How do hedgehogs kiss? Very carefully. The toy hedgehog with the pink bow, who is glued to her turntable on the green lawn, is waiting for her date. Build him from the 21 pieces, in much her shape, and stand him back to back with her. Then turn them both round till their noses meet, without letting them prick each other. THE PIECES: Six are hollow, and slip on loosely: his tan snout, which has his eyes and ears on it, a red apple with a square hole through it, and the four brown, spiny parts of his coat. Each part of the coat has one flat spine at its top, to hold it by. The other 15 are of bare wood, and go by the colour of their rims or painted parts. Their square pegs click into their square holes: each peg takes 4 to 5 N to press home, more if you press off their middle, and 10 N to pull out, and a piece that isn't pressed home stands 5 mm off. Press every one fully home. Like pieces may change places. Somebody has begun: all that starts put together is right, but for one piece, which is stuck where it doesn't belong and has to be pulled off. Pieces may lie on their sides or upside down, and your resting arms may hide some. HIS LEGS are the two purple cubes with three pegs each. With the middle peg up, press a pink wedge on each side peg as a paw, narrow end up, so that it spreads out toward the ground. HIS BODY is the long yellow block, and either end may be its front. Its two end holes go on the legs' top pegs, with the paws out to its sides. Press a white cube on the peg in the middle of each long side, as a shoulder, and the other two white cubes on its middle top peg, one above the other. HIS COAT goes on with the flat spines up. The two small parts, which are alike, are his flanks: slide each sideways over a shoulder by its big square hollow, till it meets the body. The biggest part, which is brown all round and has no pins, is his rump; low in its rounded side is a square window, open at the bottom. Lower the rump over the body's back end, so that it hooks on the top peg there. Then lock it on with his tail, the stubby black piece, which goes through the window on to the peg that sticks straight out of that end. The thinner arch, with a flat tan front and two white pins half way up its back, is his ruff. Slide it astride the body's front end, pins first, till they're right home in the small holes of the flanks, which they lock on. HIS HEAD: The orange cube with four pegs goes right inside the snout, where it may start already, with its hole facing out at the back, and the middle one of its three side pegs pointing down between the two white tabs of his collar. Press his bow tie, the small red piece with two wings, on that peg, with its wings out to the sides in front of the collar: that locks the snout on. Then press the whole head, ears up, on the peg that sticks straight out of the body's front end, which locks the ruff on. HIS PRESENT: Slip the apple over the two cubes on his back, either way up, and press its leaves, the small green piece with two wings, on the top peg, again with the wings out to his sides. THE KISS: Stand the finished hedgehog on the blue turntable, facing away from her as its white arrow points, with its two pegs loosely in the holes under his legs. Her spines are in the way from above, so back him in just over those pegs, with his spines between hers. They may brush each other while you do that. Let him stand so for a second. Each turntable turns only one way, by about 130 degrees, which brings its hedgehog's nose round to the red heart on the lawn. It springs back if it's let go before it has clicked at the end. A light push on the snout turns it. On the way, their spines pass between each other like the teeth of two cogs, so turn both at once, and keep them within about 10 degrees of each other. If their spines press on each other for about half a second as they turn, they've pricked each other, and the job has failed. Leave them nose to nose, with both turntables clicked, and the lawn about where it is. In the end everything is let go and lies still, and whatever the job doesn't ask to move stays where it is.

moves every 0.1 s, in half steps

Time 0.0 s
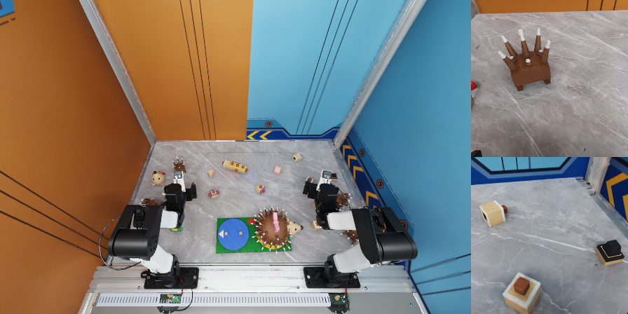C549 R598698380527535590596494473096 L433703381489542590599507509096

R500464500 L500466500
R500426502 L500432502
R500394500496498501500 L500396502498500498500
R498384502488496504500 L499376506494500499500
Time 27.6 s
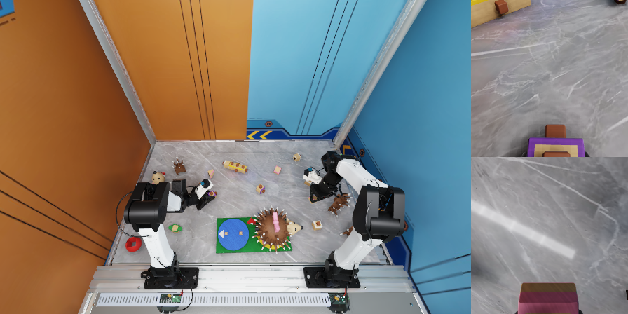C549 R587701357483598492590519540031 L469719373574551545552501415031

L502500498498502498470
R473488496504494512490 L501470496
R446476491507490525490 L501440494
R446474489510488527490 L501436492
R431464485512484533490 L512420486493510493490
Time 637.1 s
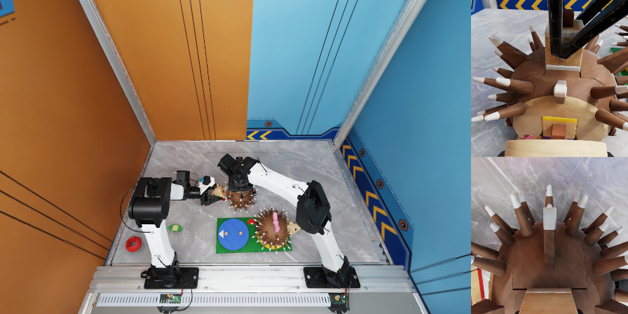C549 R503695371498594535600500505031 L481703369595526514514501401060

L469478492488496546490
L455502482483494551490
L449510479483496553490
L445504483485496554490
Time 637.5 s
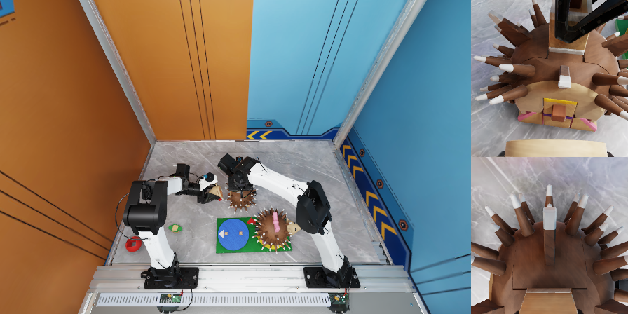C549 R503695371498594535600500505031 L477704368586549512516496401060

L440496488489498556490
L438492490491498556490
L438490490491498556490
L438490490491498556490
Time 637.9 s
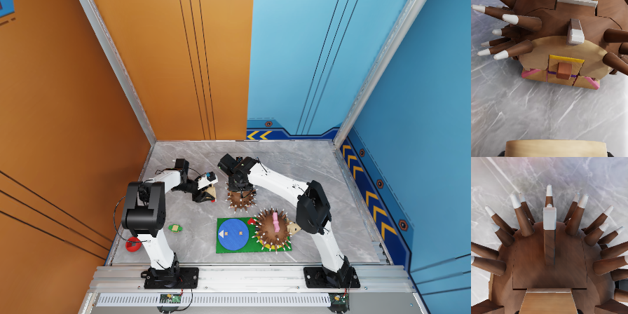C549 R503695371498594535600500505031 L470706368571570510519495402060

L438488490491498556490
L438486490491500556490
L440484488491500556490
L442482488491500556490
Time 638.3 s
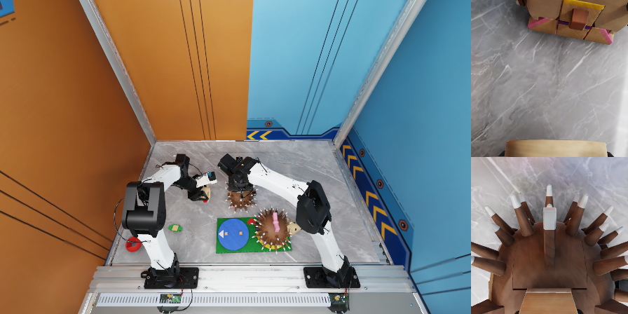C549 R503695371498594535600500505031 L462707368550586506522494402060

L440484488491500556490
L436484488492498558490
L434484489490496558490
L434488489488494558490
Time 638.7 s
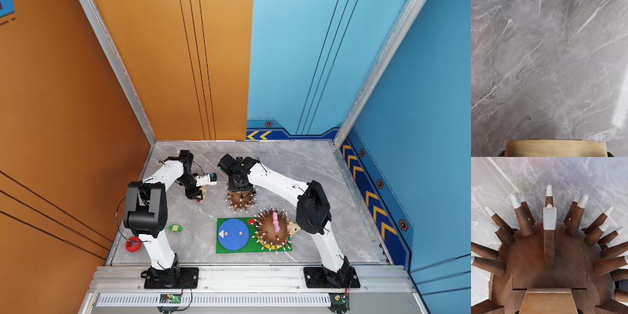C549 R503695371498594535600500505031 L455706368526597504522498402060

L434490489485494556490
L432496487485494556490
L431498485484494559490
L431496485484494559490
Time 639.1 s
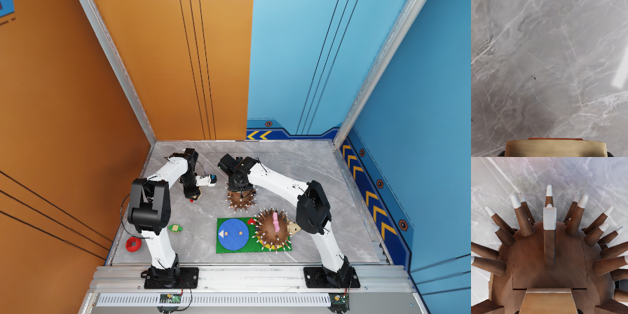C549 R503695371498594535600500505031 L447707368500600498524498403060

L432492487486494558490
L432496487486494558490
L434498487486494560490
L446506489488494558490
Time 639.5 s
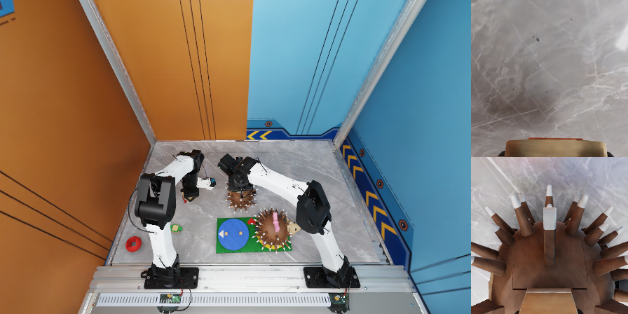C549 R503695371498594535600500505031 L441709367479597493526499404060

L458508490489494554490
L466504490492496543490
L473498494494496531490
L475494497497496521490
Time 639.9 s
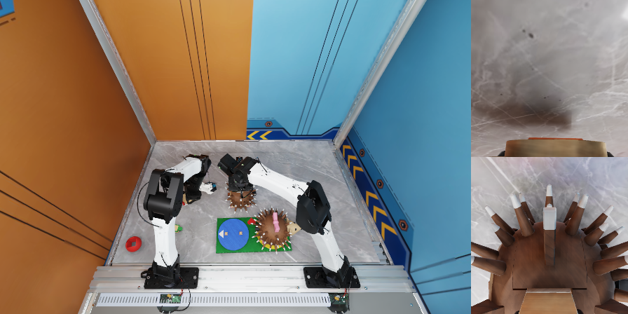C549 R503695371498594535600500505031 L439714366460591488528500404060

L479494497498498514490
L481498496498500512490
L483502496497500510490
L485506496497500508490
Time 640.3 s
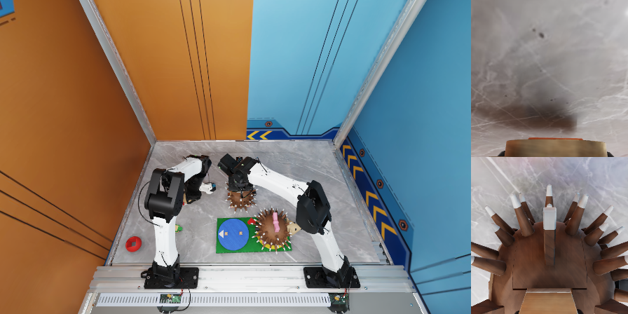C549 R503695371498594535600500505031 L438715367458590489529501404060

L485504492495500509490
L485500490495500509490
L484496488495500509490
L484494488495500509490
